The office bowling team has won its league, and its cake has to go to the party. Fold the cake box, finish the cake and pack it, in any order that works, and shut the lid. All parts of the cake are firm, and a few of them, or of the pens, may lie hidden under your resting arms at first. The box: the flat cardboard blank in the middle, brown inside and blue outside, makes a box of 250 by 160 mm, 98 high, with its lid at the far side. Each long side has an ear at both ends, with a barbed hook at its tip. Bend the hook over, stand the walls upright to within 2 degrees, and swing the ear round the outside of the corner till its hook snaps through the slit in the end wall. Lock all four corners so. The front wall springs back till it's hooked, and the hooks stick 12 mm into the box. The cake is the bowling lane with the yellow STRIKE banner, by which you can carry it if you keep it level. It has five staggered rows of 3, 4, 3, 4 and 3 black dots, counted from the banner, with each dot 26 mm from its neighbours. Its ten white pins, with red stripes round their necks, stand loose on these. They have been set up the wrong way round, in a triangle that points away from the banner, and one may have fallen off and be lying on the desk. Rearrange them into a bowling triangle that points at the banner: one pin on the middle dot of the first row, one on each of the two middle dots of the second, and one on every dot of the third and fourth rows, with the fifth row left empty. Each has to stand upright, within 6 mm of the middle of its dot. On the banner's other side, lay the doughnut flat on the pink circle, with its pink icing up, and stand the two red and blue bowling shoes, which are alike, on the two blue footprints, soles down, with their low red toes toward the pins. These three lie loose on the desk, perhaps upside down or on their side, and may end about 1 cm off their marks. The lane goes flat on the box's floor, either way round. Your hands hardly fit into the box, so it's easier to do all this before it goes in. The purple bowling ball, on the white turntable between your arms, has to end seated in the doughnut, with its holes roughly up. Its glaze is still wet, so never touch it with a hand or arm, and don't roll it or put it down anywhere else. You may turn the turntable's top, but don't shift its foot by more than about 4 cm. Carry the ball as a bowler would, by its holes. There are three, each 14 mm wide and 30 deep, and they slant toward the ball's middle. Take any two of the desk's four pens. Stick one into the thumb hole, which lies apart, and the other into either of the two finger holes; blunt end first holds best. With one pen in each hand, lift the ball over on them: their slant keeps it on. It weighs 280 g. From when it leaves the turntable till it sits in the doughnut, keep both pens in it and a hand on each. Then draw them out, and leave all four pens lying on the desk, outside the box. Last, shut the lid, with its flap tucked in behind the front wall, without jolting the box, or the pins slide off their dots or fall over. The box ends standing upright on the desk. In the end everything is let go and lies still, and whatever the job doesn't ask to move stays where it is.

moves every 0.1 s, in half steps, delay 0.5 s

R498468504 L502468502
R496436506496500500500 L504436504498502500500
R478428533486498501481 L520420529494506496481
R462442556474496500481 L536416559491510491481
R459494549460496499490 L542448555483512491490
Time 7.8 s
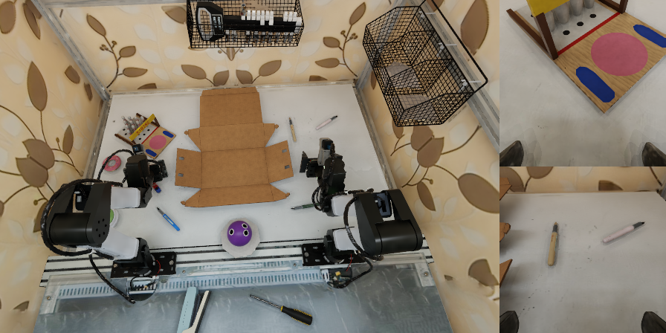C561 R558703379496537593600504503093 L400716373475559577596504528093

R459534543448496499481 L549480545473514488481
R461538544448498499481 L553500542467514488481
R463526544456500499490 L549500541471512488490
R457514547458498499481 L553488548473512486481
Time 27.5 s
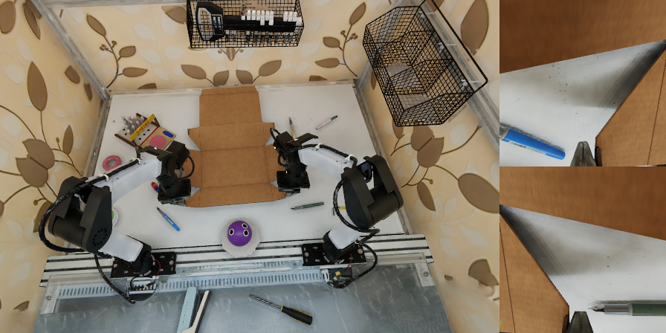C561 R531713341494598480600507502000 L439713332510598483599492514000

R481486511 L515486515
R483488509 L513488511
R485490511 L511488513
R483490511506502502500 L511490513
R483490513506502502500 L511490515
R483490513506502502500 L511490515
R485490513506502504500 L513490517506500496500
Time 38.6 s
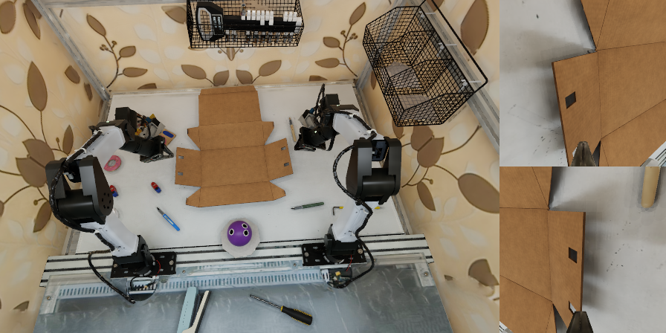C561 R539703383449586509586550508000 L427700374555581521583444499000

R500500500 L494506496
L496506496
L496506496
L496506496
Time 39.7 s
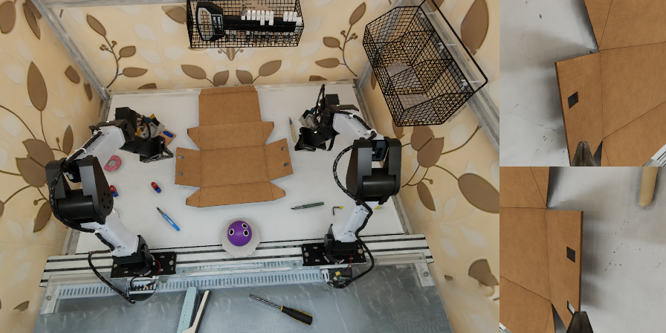C561 R539703382450586508586550508000 L427701374554582521584445499000

L498504494
L498504496
L500504496
L500504496
L500504494
R502504496 L495512488494500502500
R503510492498500500500 L489518481490498503500
R505512490496500500500 L486522475488498505500
R505514490 L489520477488498505500
R505516486494500500500 L491520477488498503500
R507518484492500497500 L493520478490500503500
R509520481492502497500 L491522477488498503500
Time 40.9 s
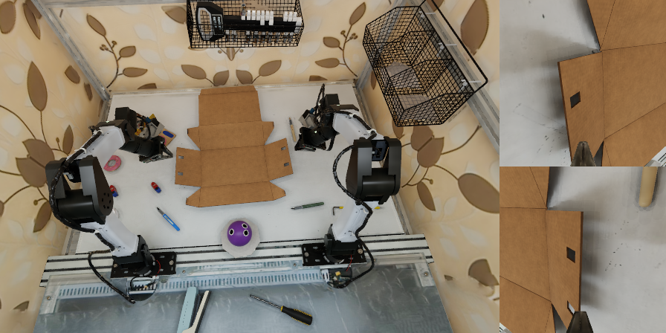C561 R539703383450586508586550508000 L426701374553582521584446500000

R509520479490502497500 L492524475488498503500
R510522477490502497500 L491522477488498503500
R507520478490500497500 L493520480490500503500
R507520480492500497500 L495516484492500501500
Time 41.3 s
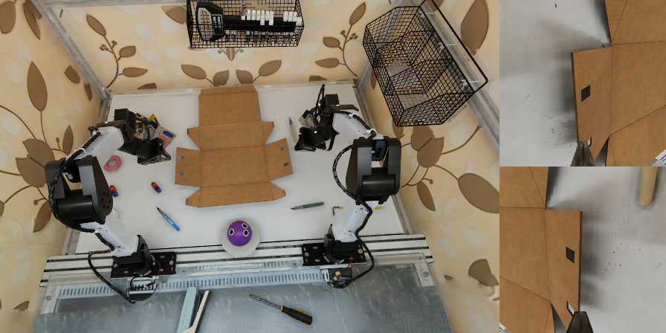C561 R539703382450586508586550508000 L424702372551584519585448503000

R507518482492500499500 L497514486492500501500
R505514484494500500500 L499514488492500499500
R505514484 L501512488494500500500
R503514484 L501512488494500500500
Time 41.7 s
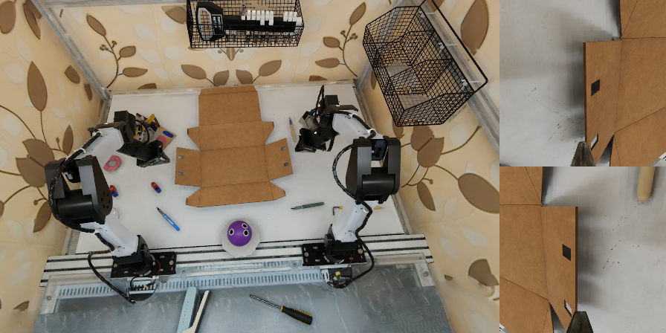C561 R539704382451587507587549507000 L423704370549586516586450505000

R505514484 L501512490
R505514484 L501512490
R505514484 L501510490
R503512484 L501510490
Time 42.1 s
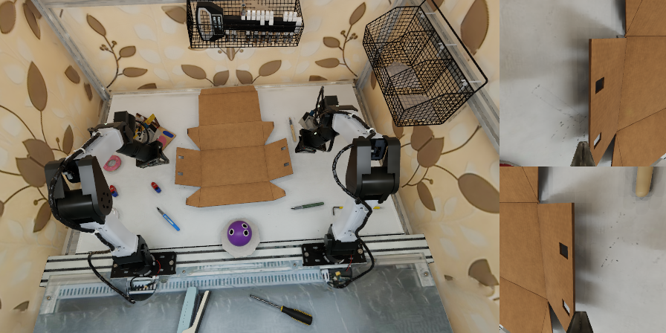C561 R540705381451587506587549506000 L423704370548586516587450506000

R503514484 L501510490
R503510486 L501510490
R503508490 L501510490
R503508490 L501510492
R503508490 L500508494
R503508490 L500506496
R503508490 L500504496
R503508490
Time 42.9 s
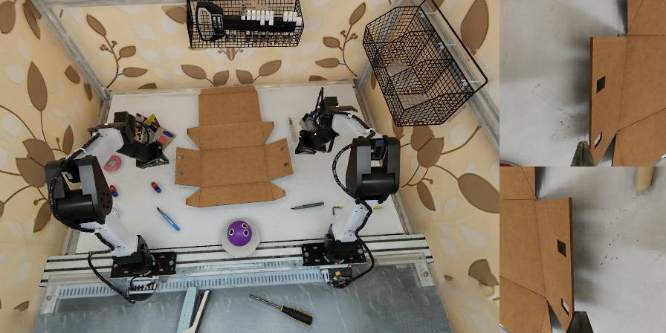C561 R540706380451587505587549506000 L423705369548586515587450507000

R503506492
R502502496
hold
hold
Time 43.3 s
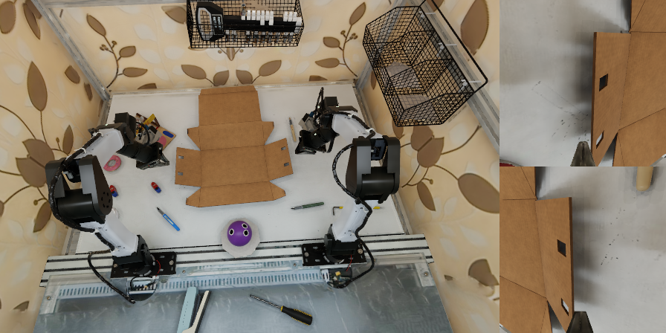C561 R540706380451587504587549506000 L423706369548586514587450507000

hold
hold
hold
hold
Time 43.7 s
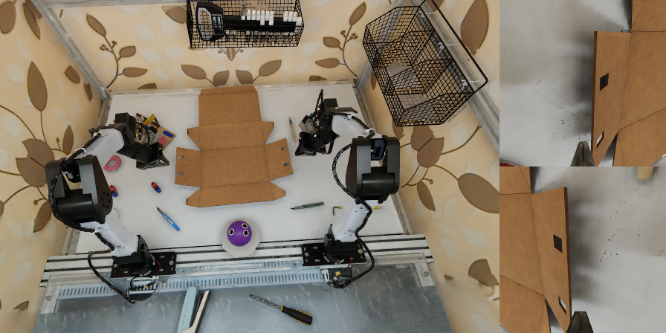C561 R540707379451587503587549505000 L423706369548586514587450507000

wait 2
R500516502 L500518504
R500532502 L499534508
R490538501500502500500 L509540511500502500500
R480536505 L519534517
R465516508 L533506522508502501500
R453498507 L547486523510502501500
R444480504 L553468520508500501500
R442468504 L555454520508500501500
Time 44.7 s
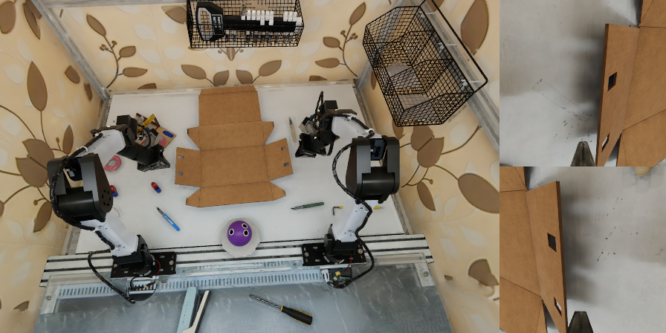C561 R540709378451587503587549505000 L423709367549587511586450509000

R437454506 L559442522510498499500
R422440505503502508500 L575426525513500493500
R408436502505500510500 L590424526515502489500
R404440500505500512500 L595428524513502485500
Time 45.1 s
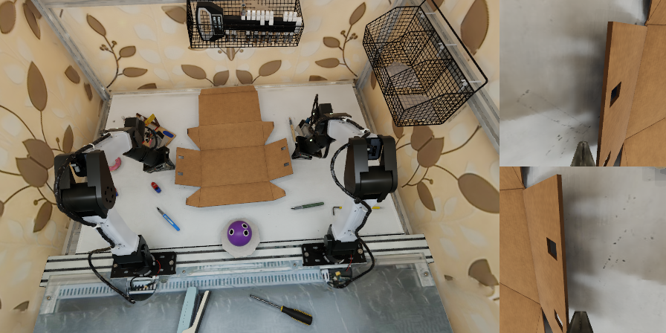C561 R536712378451587503587548505000 L427713368548587509587451508000

R422452501503500512500 L579442521511502485500
R430462501503502512500 L571450523511502487500
R437466506503502512500 L565454524513500487500
R439468506505502512500 L563456524515502487500
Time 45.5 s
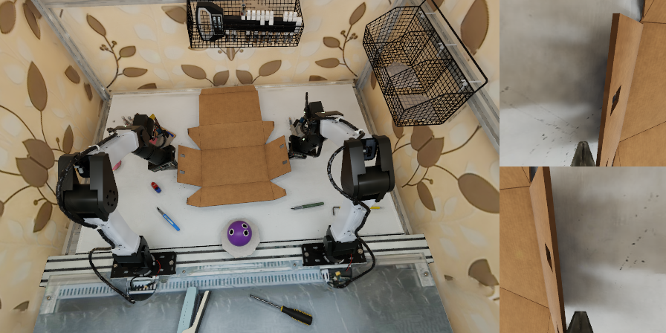C561 R532710378456590502590544503000 L432711368543590509589456511000

R439470508507500511500 L558460526515502487500
R443472510507500511500 L552462528515502489500
R445474512507500511500 L550462529515502489500
R451474513507500511500 L546464529517502489500
